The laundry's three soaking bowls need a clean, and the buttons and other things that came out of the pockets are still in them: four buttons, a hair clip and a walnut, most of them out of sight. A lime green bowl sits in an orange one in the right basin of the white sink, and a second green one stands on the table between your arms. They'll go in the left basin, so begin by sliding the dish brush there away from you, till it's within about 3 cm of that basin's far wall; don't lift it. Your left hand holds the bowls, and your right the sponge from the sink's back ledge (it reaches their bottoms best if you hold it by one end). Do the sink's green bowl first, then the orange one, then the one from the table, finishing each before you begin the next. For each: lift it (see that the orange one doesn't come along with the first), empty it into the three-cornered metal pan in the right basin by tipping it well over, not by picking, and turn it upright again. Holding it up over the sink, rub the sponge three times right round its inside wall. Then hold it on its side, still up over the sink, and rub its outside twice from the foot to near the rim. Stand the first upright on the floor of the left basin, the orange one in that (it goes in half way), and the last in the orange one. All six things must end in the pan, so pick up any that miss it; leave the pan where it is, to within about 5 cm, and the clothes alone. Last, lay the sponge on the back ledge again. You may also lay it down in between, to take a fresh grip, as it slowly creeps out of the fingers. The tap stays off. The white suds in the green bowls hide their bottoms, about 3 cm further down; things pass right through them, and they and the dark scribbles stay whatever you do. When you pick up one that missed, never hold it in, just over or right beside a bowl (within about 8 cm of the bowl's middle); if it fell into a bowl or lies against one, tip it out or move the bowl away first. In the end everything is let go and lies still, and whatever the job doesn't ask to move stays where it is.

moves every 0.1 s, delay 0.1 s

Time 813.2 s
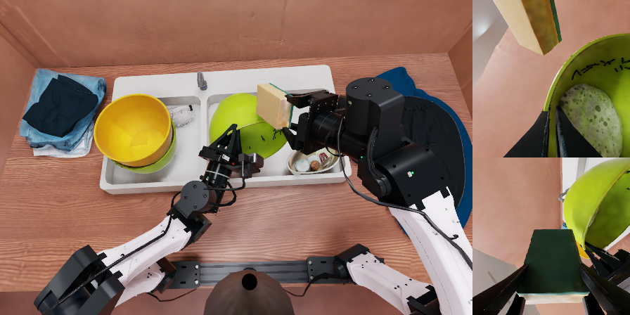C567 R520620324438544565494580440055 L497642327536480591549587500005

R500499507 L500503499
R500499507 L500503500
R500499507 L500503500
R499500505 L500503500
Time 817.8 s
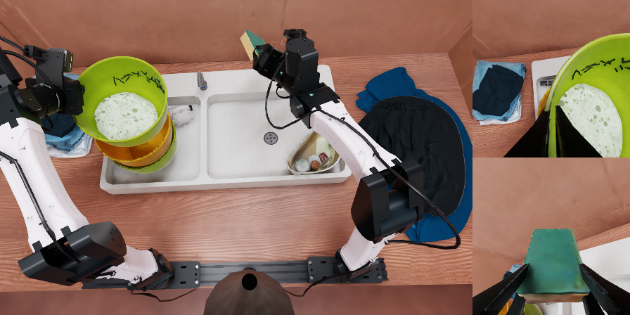C567 R513649386457532584574566512055 L407631348507569572599503487005

R492553515508500476490 L484519505496500492496
R493553513508500476490 L488522504497501493496
R493553511507500476490 L492526504498502494496
R493554508507500476490 L497533503499503495496
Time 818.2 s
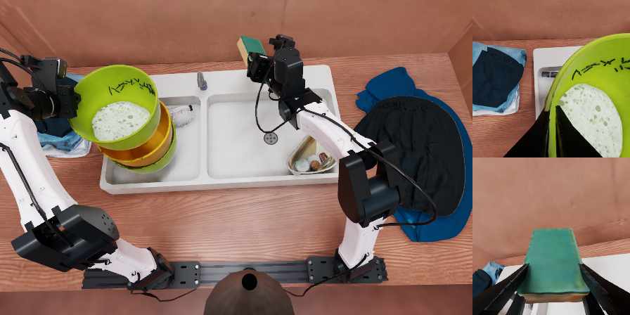C567 R511660393462530587585548521055 L400640349509574566600495492005

R493554506507500476490 L501542502499503495496
R495544501503501482490 L505531501499504495496
R496543499502501482490 L507523499500504496496
R496538499504501484490 L506517501503504498496
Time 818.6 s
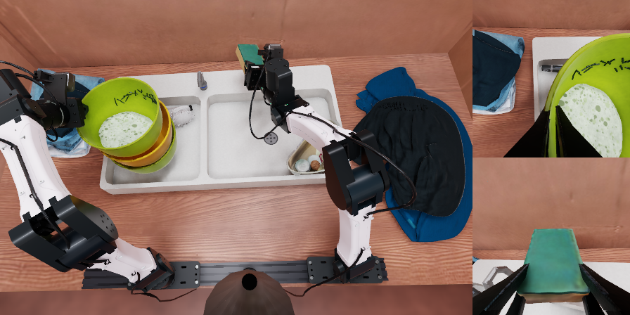C567 R509671396466529590592529526055 L398653350510576564599492493005

R496539499504501484490 L507520499502504498496
R496538496500501488490 L508510497502503498496
R496537495499501489490 L506501497503503499496
R496531495500501490490 L505497498504503500496
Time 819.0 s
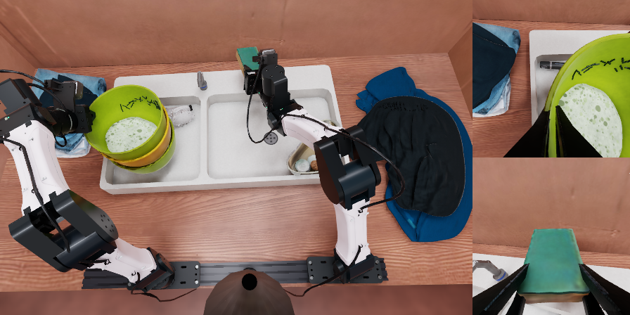C567 R509677398469527591595516527055 L398662350512577563599490493005

R496531494500501490490 L505497498504503500496
R496531494499501491490 L505496498504503500496
R496530493499501492490 L505494498504503501496
R496529493499501492490 L504493498504502501496
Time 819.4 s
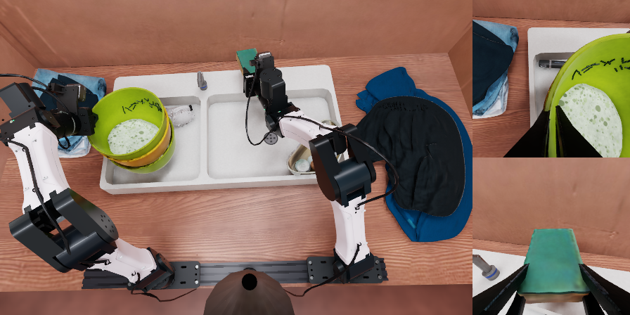C567 R508680399471526592596508528055 L398665350513576563599490492005

R496529493499501492490 L504494498503502501496
R496530493499501492490 L504495498502502500496
R497527492498501494490 L503495498502502500496
R497524492498501496490 L503495498502502500496
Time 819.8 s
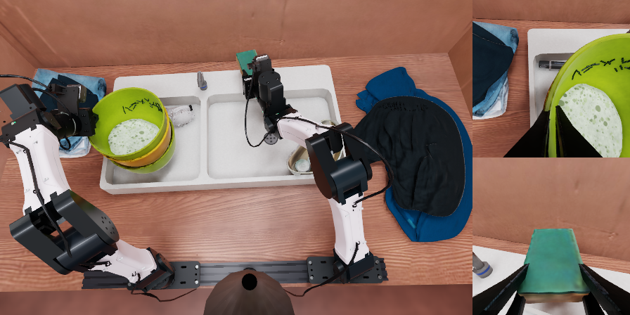C567 R508683400472525593596502528055 L398665350513576564599490492005

R497521491497501497490 L503495498502502500496
R497520491497502498490 L503495498502502500496
R497521491497502498490 L503495498502502501496
R497521491497501498490 L502494499
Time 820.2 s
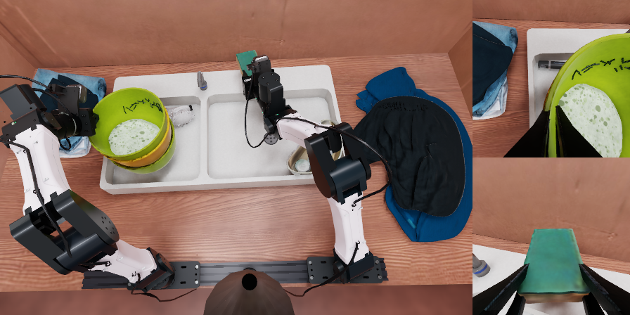C567 R508684400473525593596500528055 L399665350513576564599490492005

R497518493497501498490 L502494499
R499510496 L502494499
R501502499 L502494499
L502496500
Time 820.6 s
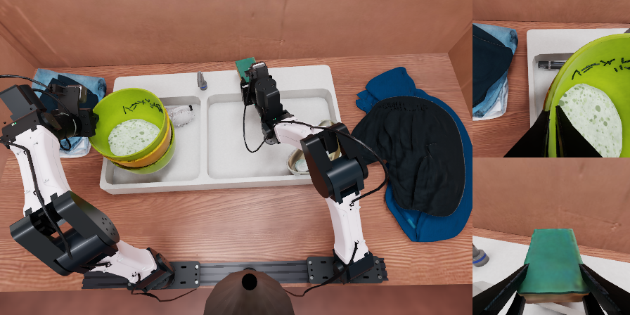C567 R507689398474528592596499527055 L399664349513575565599491491005

L502498500
hold
hold
hold
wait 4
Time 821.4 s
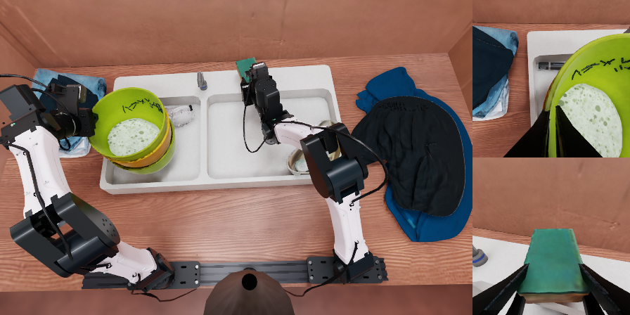C567 R507689398474528592596499527055 L399663349513575565599491490005

hold
L500500500500500499532
L500500500500500499532
L499501500500500500520
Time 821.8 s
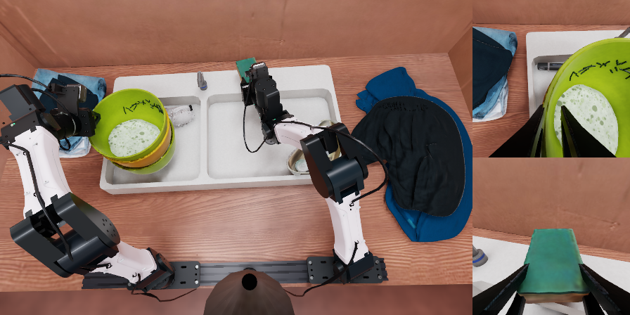C567 R507689398474528592596499527055 L400663350514574566599490490025

L498502499
L497503499
L497503499
R499506503 L497491498
R499514506500501501490 L497479496
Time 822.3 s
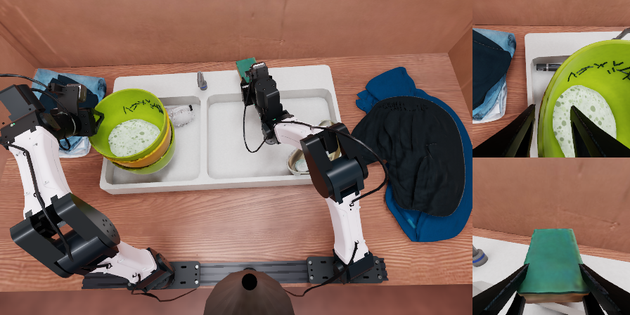C567 R507689398474528593596499527055 L400663349515574565599489489035

R498523509 L497463495
R498530511499502500490 L495450497504501504500
R498522512 L500456486505504506500
R499509512503502501490 L505463477507507507500
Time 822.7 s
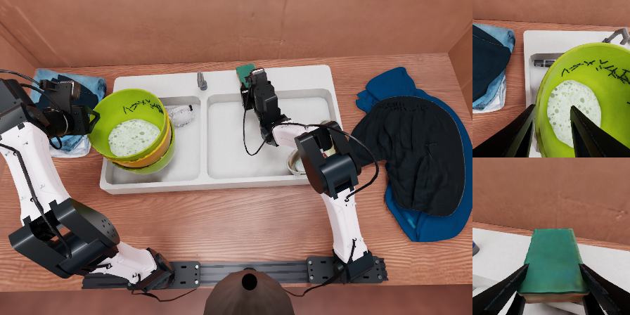C567 R507698398475530592596499527055 L401655345516576563599487491035

R499499511503502502490 L507473481506507506500
R500499509502502501490 L511484478506509505500
R500499508 L515496472504511503500
R500499507 L517502467503512503500
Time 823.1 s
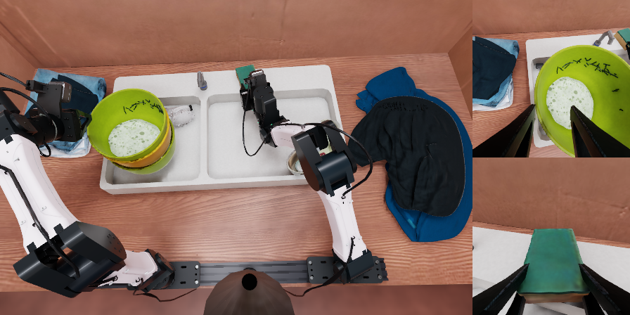C567 R507700399475529592596499527055 L403646337515573567599493485035

R500499507 L518499467505513504500
R500499507 L519498467506514505500
R500499507 L515499475505511504500
R500499507 L511500486504509503500
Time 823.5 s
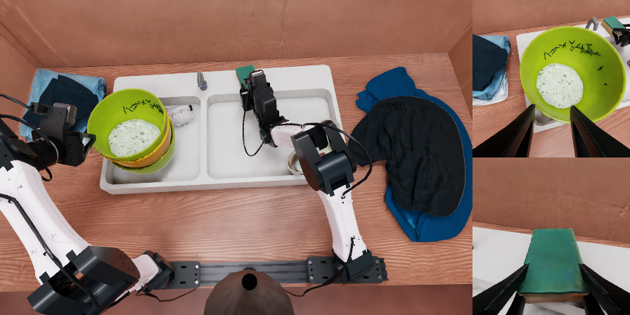C567 R507700400475528593596499527055 L408646324519572567597497476035

R500498507501502501537 L506502496503507501500
R501499505501502501537 L503504499501505500500
R501499503500501501528 L502504501500503499500
R500498502 L502503501
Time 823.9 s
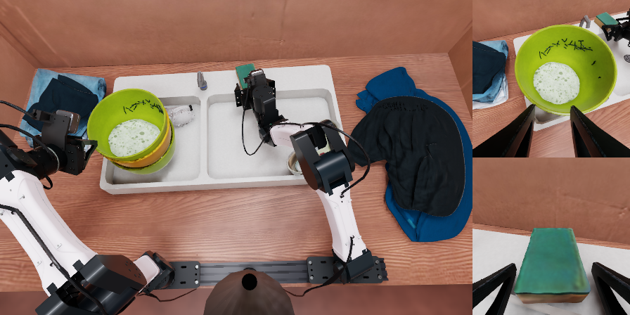C567 R507700401476528593597499525089 L410645321520570568596500471035

R500497502 L502503501
R500498501 L501503502
L501503502
L500503502
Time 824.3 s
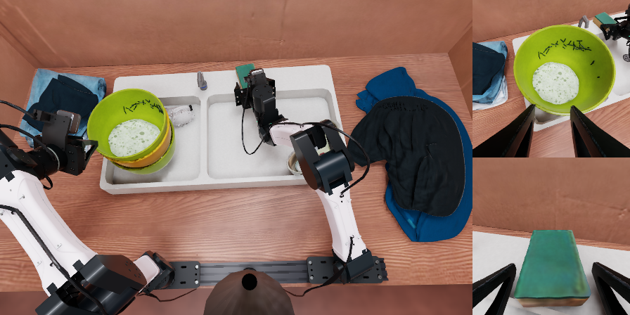C567 R507699401476527593597499525090 L410645321521570568595500470035

L500503501
R502492493 L500504501
R504484485 L499504502
R507474476 L499503501
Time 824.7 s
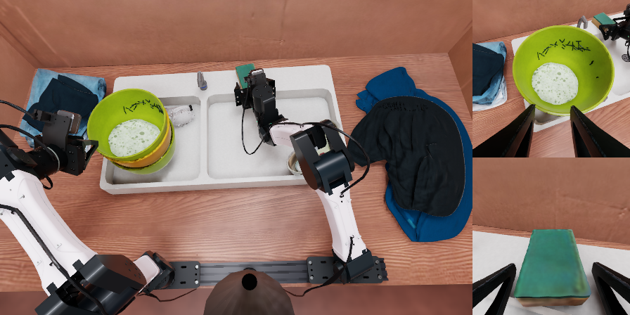C567 R507700401476527593597500525090 L410645321522570568595500470035

R508460469 L499502501
R504454476504500501500
R503450475504500501500
R504457470
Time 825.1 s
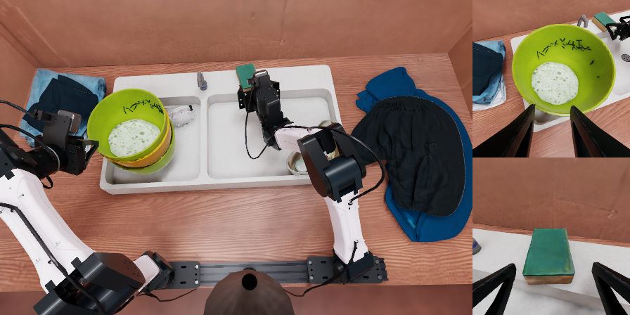C567 R509695395477529593597499524090 L410646322522570568595499470035

R505461467
R504459470
R504463473503499501500
R504469475
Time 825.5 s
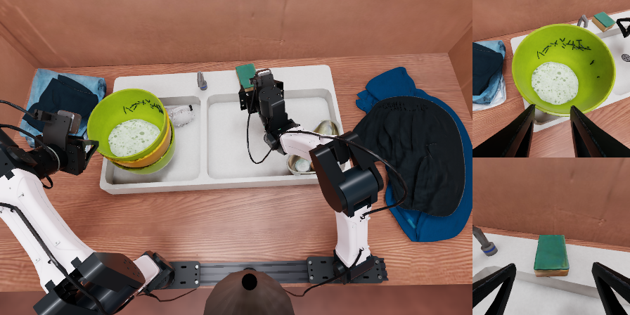C567 R511683387477529593597499525090 L410646322523570568595499470035

R504476478
R503480480
R502481482
R501483483
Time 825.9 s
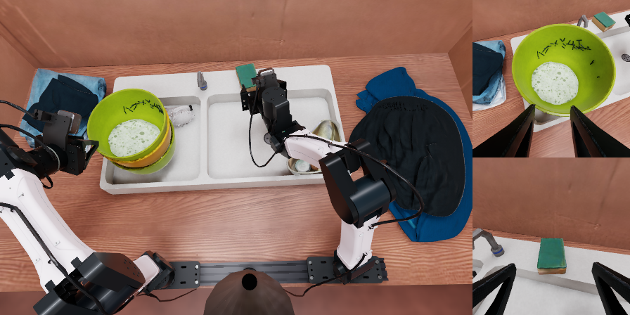C567 R512678383476528593597499525090 L410646322523570568595499470035

R501483484
R502484484
R502484484
R502485485
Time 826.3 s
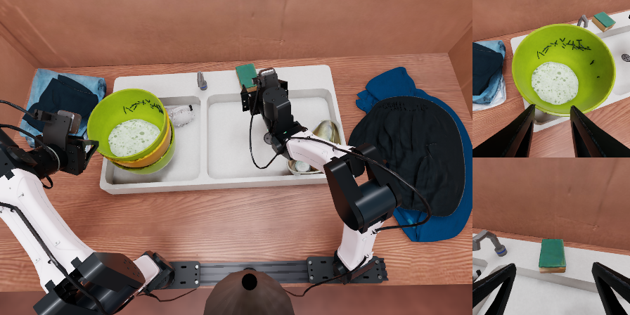C567 R512675381476528593597499525090 L410646322523570568595499470035

R501487486
R501490488
R501492489
R501493489
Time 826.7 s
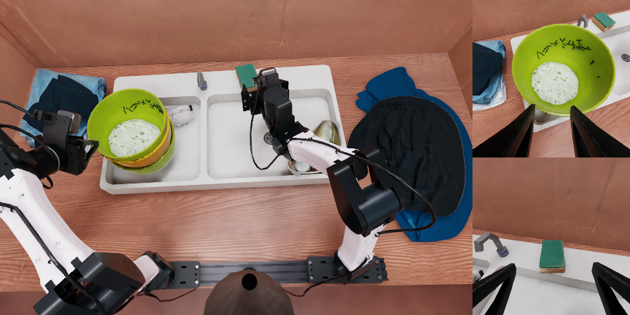C567 R512673380476528593597499525090 L410646322523570568595499470035

R501493489
R501493489
R500492492
R500494496
R501499498
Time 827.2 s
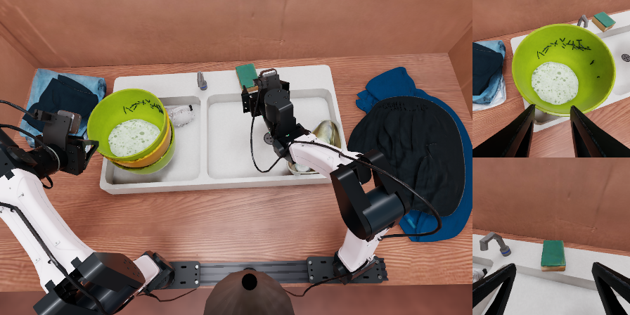C567 R513671378476527593597499525090 L410646322523570568595499470035

R500502499
hold
hold
hold
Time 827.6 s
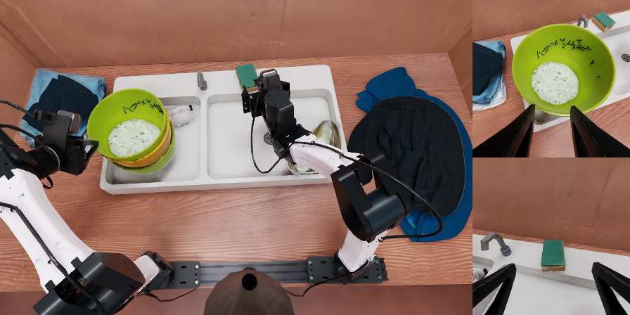C567 R513671377476527593597499525090 L410646322523570568595499470035

hold
hold
hold
hold
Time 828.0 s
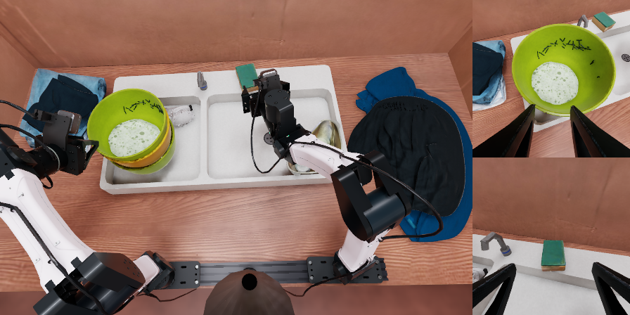C567 R513671377476527593597499525090 L410646322523570568595499470035

hold
hold
hold
hold
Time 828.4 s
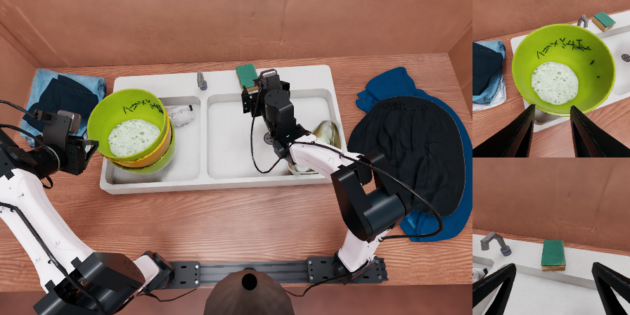C567 R513671377476527593597499525090 L410646322523570568595499470035

hold
hold
hold
hold
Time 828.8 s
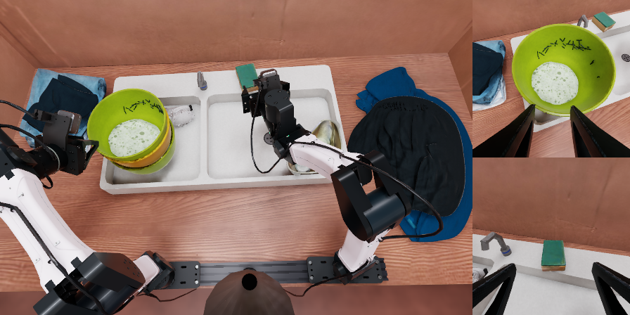C567 R513671377476527593597499525090 L410646322523570568595499470035

done
